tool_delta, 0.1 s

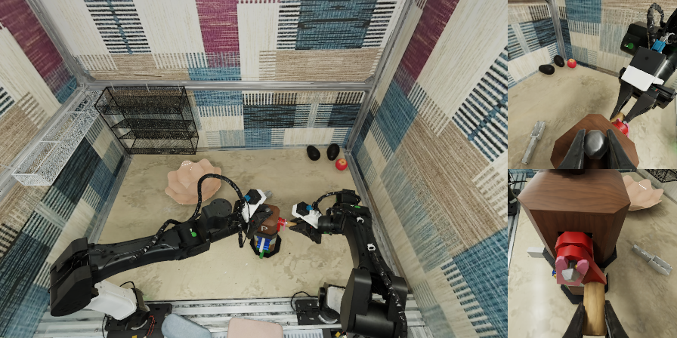R 125 731 363, -83 50 23, 25 -3 97, 19. L 31 642 367, 83 26 49, 51 0 -86, 20. Camera 893, -1 77 64, 100 1 0

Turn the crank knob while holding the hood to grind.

R496487506503500503494 L494498502501498500487
